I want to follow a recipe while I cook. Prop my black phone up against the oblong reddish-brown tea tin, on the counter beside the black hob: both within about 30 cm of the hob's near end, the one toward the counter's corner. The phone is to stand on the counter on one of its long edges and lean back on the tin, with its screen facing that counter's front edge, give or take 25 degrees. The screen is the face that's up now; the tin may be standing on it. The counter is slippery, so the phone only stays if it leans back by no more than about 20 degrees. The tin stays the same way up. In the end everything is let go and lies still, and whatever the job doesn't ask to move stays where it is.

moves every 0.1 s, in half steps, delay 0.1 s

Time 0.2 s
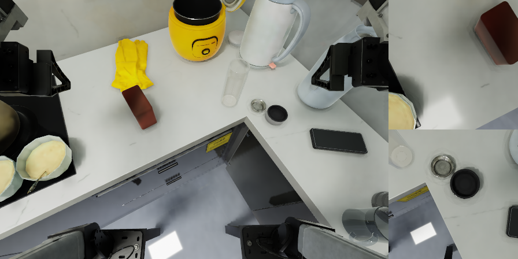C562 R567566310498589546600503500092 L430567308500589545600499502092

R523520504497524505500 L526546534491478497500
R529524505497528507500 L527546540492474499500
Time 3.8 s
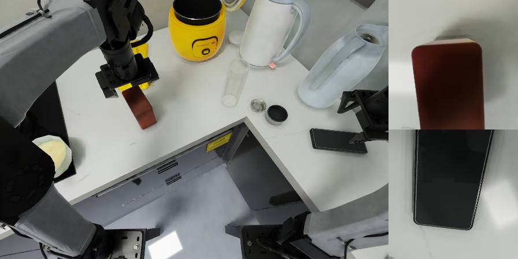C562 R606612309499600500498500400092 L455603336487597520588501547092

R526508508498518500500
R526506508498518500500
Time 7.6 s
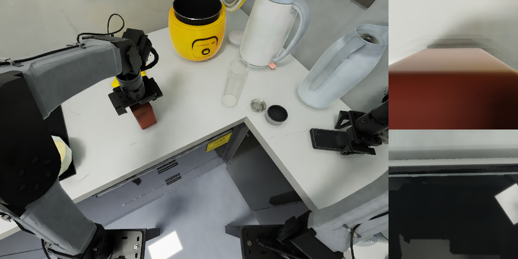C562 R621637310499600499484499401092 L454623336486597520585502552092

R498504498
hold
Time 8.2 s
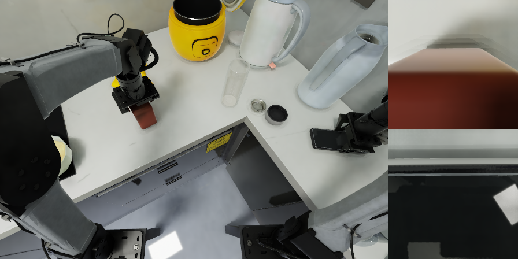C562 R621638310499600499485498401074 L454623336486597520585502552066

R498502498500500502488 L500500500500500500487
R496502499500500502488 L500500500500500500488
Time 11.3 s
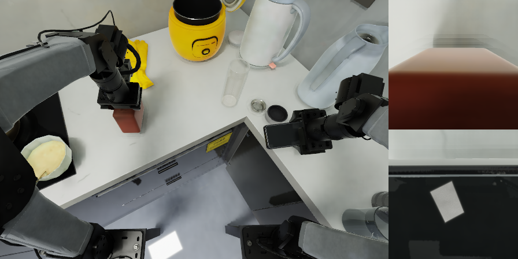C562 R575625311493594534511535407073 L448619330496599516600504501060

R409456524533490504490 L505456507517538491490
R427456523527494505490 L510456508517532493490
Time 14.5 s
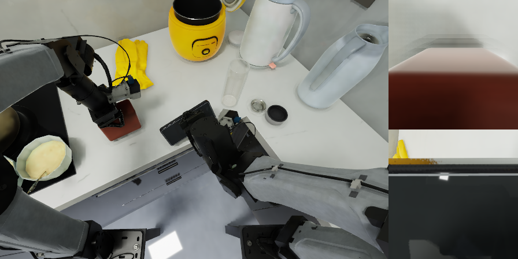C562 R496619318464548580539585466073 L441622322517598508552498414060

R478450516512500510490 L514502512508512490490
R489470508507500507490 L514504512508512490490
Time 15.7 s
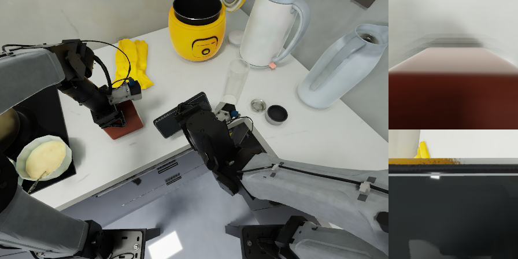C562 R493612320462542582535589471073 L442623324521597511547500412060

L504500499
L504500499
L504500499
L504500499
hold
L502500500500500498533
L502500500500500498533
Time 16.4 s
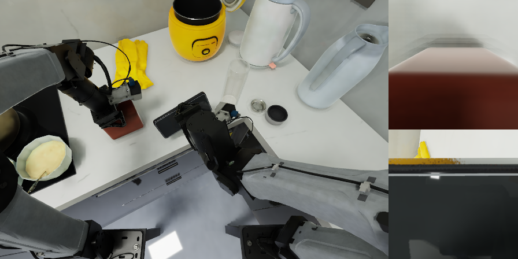C562 R493612320462542582535589471073 L442623324521597510547499412066

L500498502502500500520
L496494503
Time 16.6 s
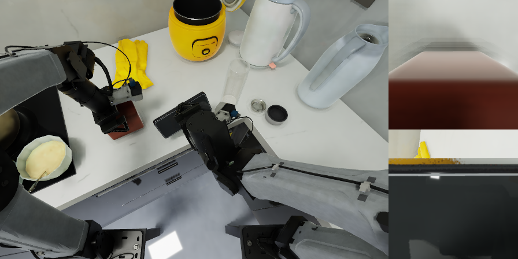C562 R493612320462542582535589471073 L443624323523597509547497412091

L494492503
L495492505
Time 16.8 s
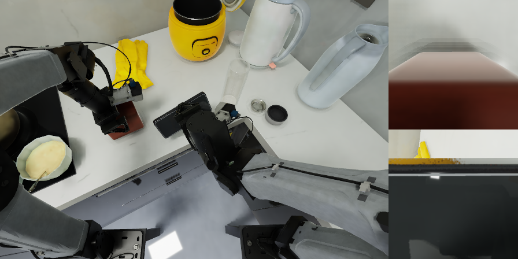C562 R493612320462542582535589471073 L443624323523597509547497412091

R498502500 L492462503
R498500498502500500490 L490434502
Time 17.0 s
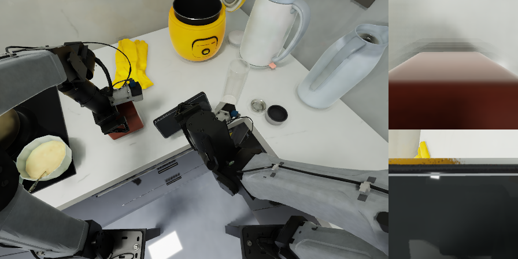C562 R493612320462542582535589471073 L443624323523597509547497412091

L492404503506500499500
R498504498 L494384513511500496500
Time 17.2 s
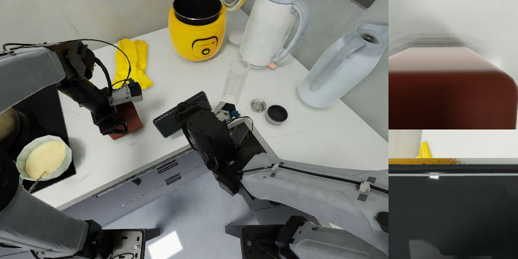C562 R493611320462541583535589471073 L443622321524597505546493412091

R500506498 L494396513513498496500
R500508498 L513426504511496482500
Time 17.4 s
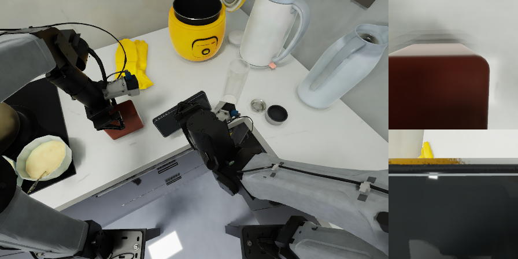C562 R493611321462541583534590472073 L443614321525597505546493411091

R500506498 L528450489507494470500
R500506498 L541460479503494461500
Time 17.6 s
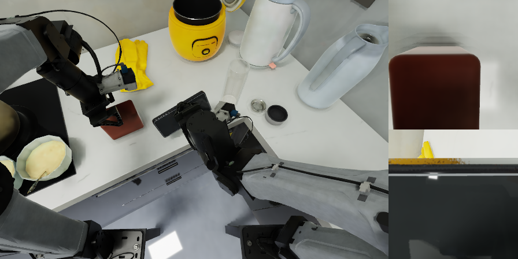C562 R492611320461541583534590472073 L444611321529596506546492412091

R502506500 L550462471500492455500
R502506500 L555466464498492452500
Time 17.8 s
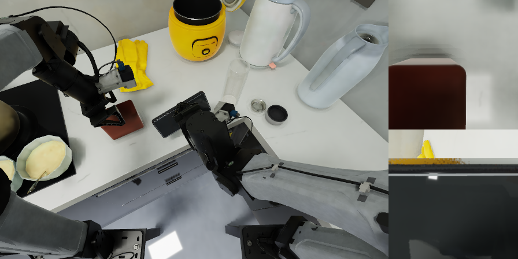C562 R492611320461541583534590472073 L447609319537593507547488412091

R502506500 L557468464495492450500
R502506500 L553468466496492452500
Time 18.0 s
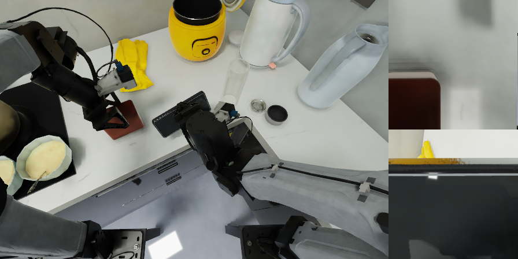C562 R492611320461541583534590472073 L451608316547588505546481413091

R502506500 L548468471496492456500
R502506500 L541470477499492462500
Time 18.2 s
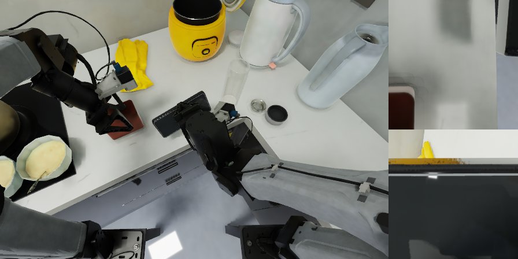C562 R492611320462541583534590472073 L455607314557582504545473415091

R502506500 L526472485501494473500
R502506500 L520472488502494477460
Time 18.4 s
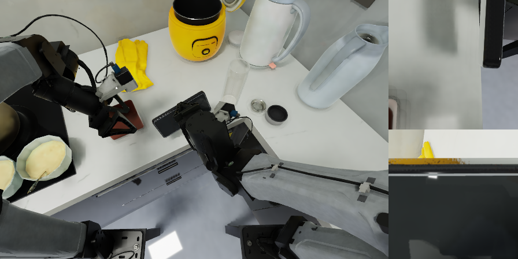C562 R492611320462541583535590472073 L457607312564577504543468416091

R502506500 L518474489501494482460
R502506500 L518478487501496482479
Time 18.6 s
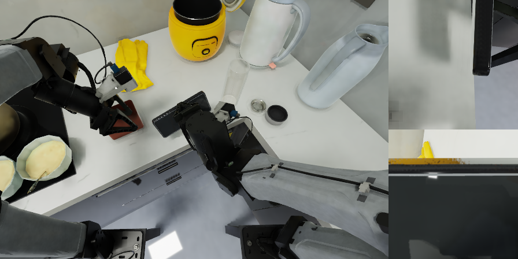C562 R492611320462541583535590472073 L459606311567574504542466416062

R502504500 L518478489501496482500
L518478489501496482500
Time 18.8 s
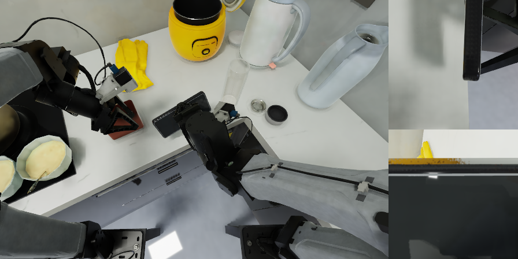C562 R492611320462541583535589472073 L460606310570571504541464417051

L516478487501496482500
L510478490502496487500
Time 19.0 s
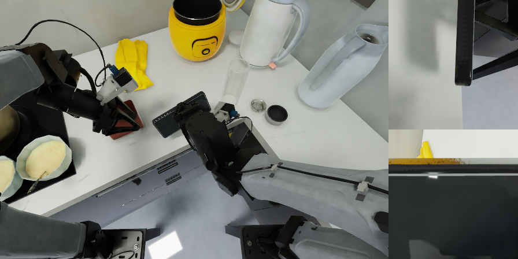C562 R492611320462541583535589472073 L462605309573568503540461417051

L507480495505496491500
L504480497505496493500
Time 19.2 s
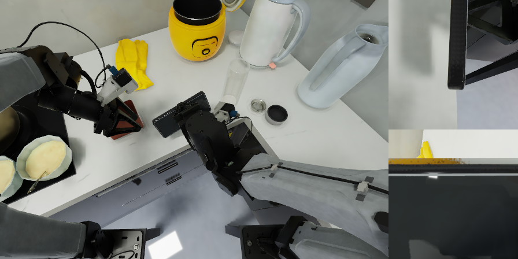C562 R492611320462541583535589472073 L463605309575566503540460418051

L502482498503496495500
L500484498
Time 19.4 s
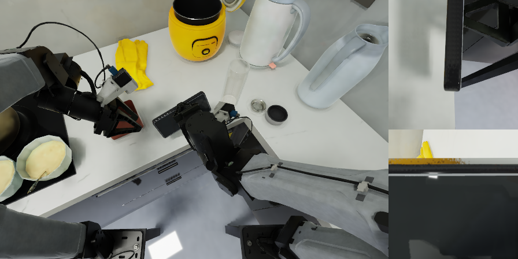C562 R492611320462541583535589472073 L463605309575566503539459418051

L500484498
L500488498
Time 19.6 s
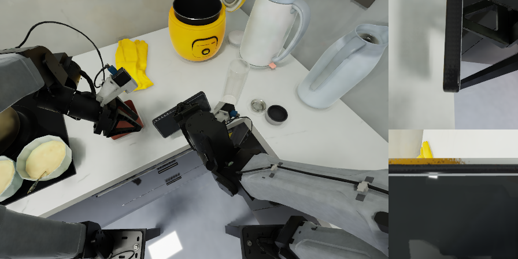C562 R492611320462541583535589472073 L463604309576565504539460417051

L500494498
hold
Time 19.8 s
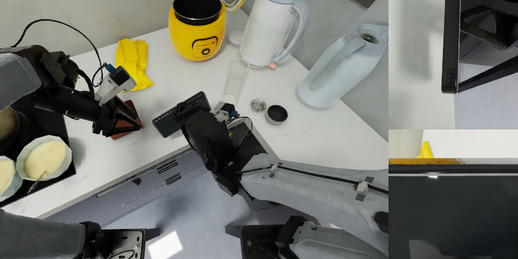C562 R492611320462541583535589472073 L463603309576565506540461417051

hold
hold
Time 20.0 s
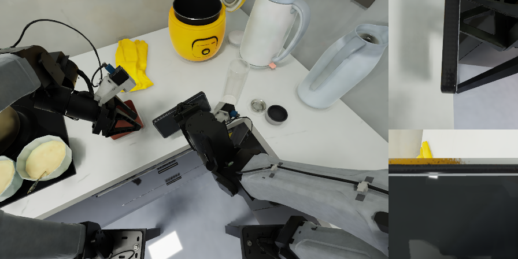C562 R492612320462541583535589472073 L463603308576565506540460417051

hold
L524512510500504500500
L548524516
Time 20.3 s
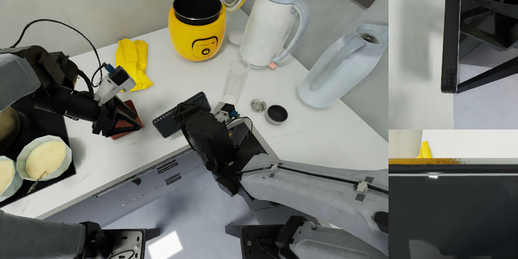C562 R492612320462541583535589472073 L463603309576565506540460418051

L560530518500506498500
L552526505493504497500
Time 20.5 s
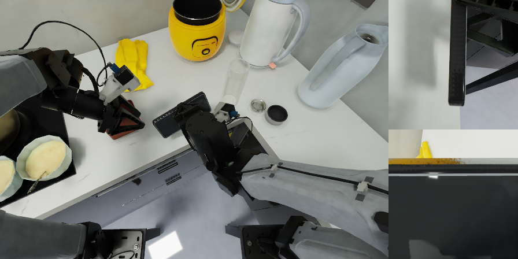C562 R492612320462541583535589472073 L466605311576565507539463416051

L541526503491502497500
L537530502492502499500
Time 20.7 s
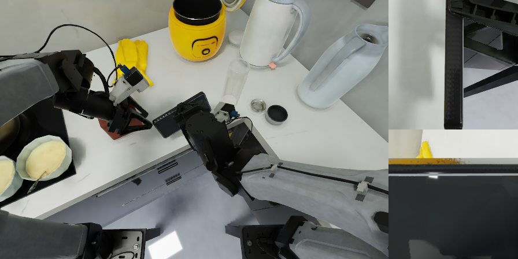C562 R492612320462541583535589472073 L470606312576564507538463415051

L537532502492502499500
L532530498492502499500
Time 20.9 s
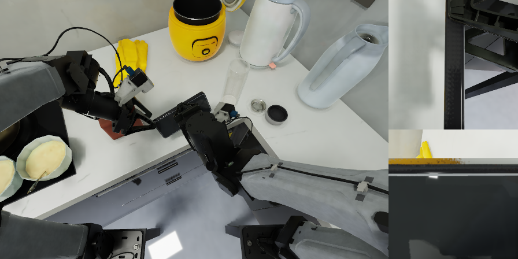C562 R492612320462541583535589472073 L472607312576564507538464415051

L526528499492500499500
L524526500492502499500
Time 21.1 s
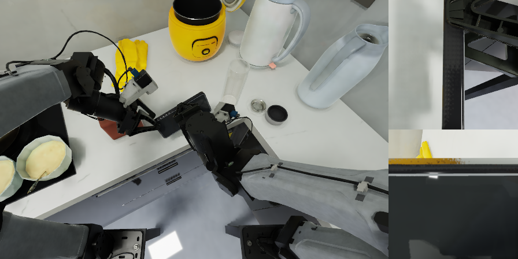C562 R492612320462541583535589472073 L474609312577564507538463415051

L524526498492502499500
L524526500494502499500
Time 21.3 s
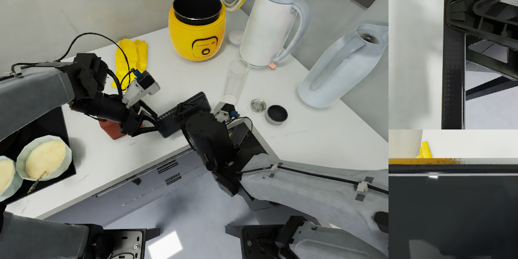C562 R492612320462541583535589472073 L475609312577564507538463415051

L522528498492502499500
L520524497492502501500
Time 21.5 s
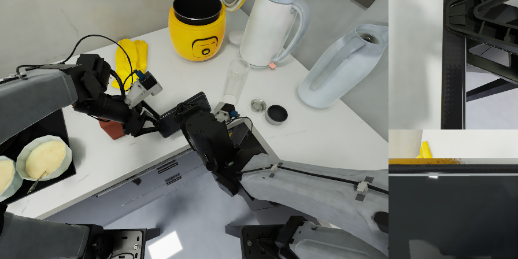C562 R492612320462541583535589472073 L477610313577564507538463415051

L514522498492502501500
L512520498494504501500
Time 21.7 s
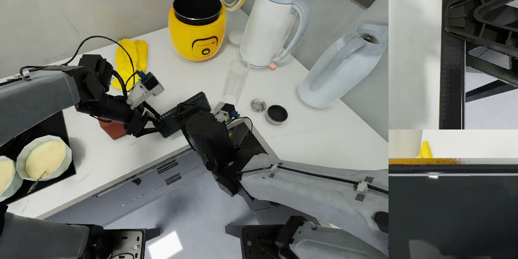C562 R492612320462541583535589472073 L477611312577564507538462416051

L508518499494504501500
L508518499494504501500
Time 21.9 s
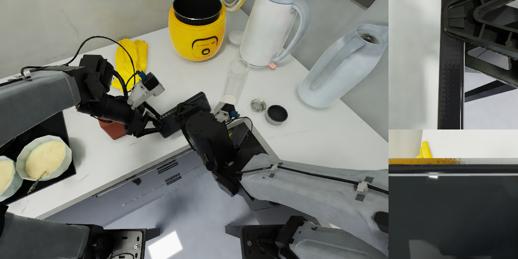C562 R492612320462541583535589472073 L478611312577564506539462416051

L508518501496504501500
L508512501
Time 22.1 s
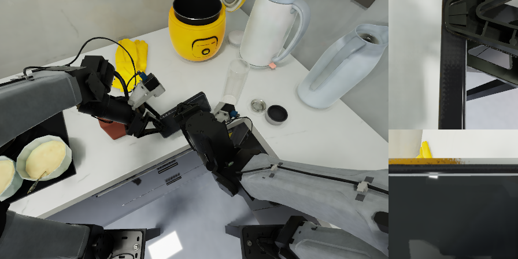C562 R492612320462541583535589472073 L478612312577564505538461416051

L504506501
hold
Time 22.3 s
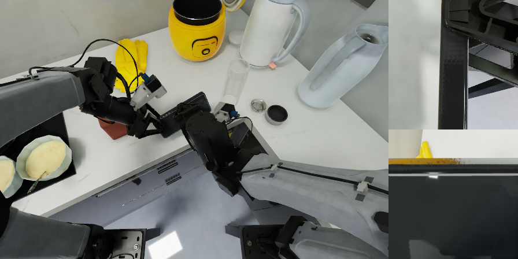C562 R492612320462541583535589472073 L479613312577564504538460416051

hold
hold
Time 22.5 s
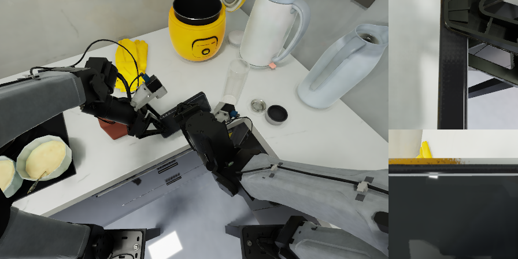C562 R492612320462541583535589472073 L479613312577564504537460416051

hold
hold
L500500502500500502460
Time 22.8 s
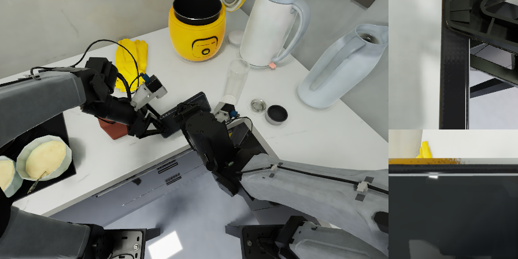C562 R492612320462541583535589472073 L479613312577564504537460416051

L500500500500500502460
L500500500500500500470
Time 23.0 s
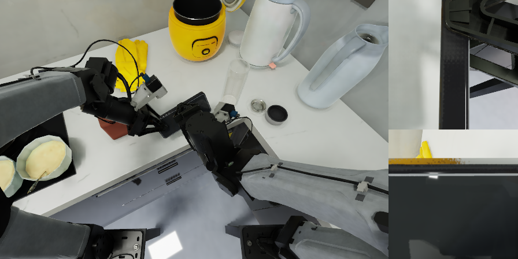C562 R492612320462541583535589472073 L479613312577564504537460416022

L500498500500500500488
L500498500500500500488
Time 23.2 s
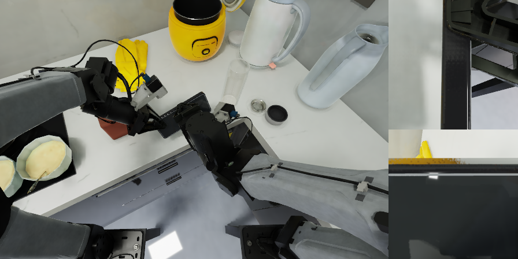C562 R492612320462541583535589472073 L479613312577564504537461416013

L500498500500500500488
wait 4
R500500500500500500520
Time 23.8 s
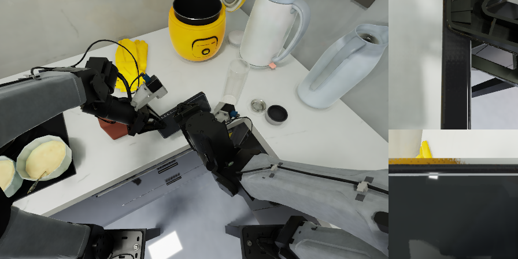C562 R492612320462541583535589472073 L479613312577564504537461416013

R500500500500500500521
R500500500500500500514
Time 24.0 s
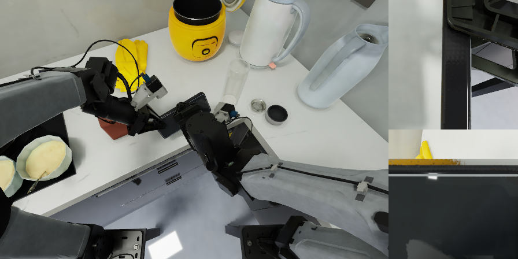C562 R492612320462541583535589472085 L478614312576565504538461416013

L502496500
L502496500
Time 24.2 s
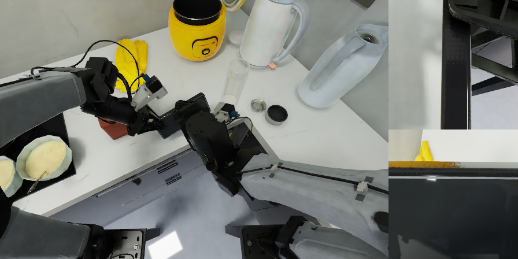C562 R492612320462541583535589472092 L478614312576565504538461416013

L502496500
R512488476 L502496500
R523476449 L502496500
R523476449 L502496500
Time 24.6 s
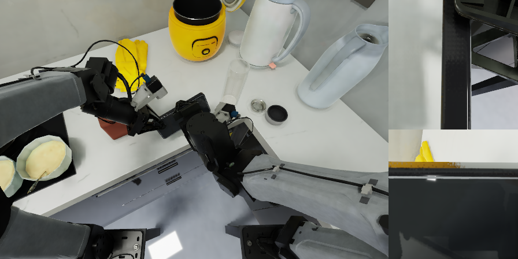C562 R493611318462542582536589472092 L478614312576565504538461416013

R525472447 L477488494500500500490
R532480440 L451482488501500504490
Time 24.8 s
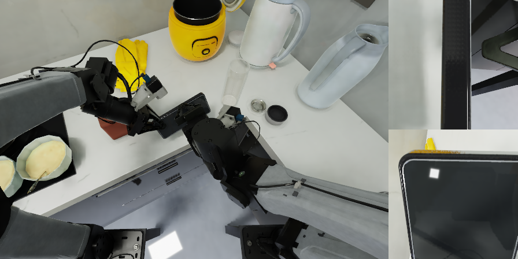C562 R495607314460540582535590473092 L478614312576565503538460416013

R532484441 L444478496507500507490
R521484468501506504500 L430474508518500509490
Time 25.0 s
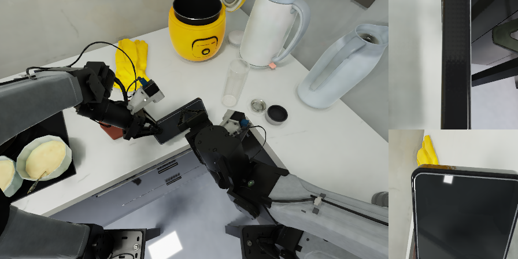C562 R497605309460541582537589473092 L475614308576565499538455419013

R514500487500506500500 L419474504519502513490
R511516494495506497500 L406476498519502517490
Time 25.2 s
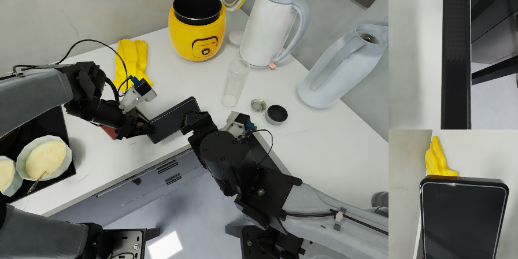C562 R498602307459539583534590475092 L470612307575566500539455419013

R509516494495504497500 L430480506521504515490
R507514495 L429488502519506517490
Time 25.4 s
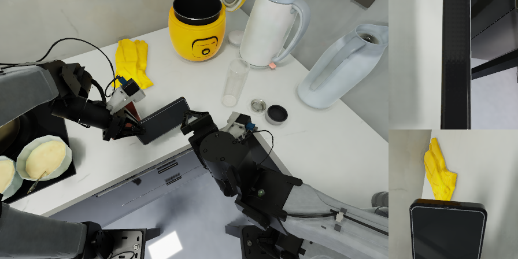C562 R498603307460539583535590474092 L464611307574567501541457420013

R505512495 L424494495515506518490
R505510495 L405498490516504520490
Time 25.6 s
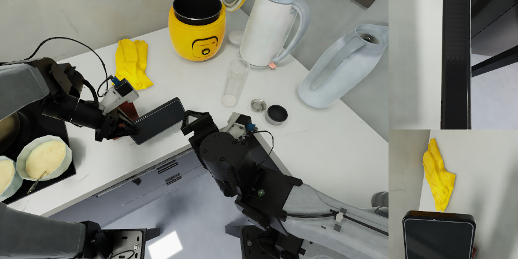C562 R499603306461540583535590473092 L460611306573569502541459418013

R504506497 L426500497515506518490
R502504498 L428512494511506518490
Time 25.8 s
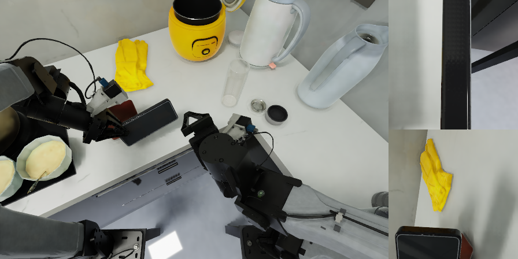C562 R499604306461541583535589472092 L453610305571571504542462418013

L423524489509506519490
L412530487505504519490
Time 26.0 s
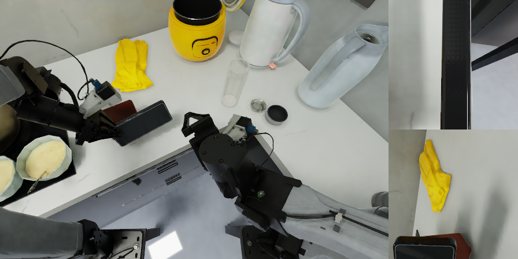C562 R499605306462541583535589472092 L449611304569572505543466416013

L429528486503504516490
L444530492502506514490
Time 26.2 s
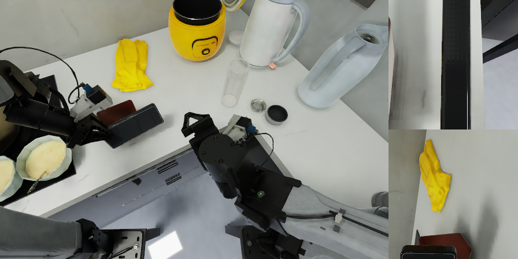C562 R499605306462541583535589472092 L443613303567574507544468416013

L453532496502506512490
L457534499502504510490
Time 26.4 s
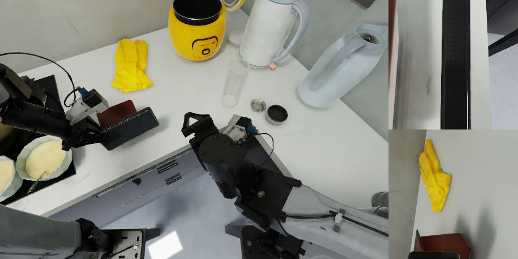C562 R499605306462541583535589472092 L439615302565575506544469416013

L460532501502502510490
L465526500502502510490
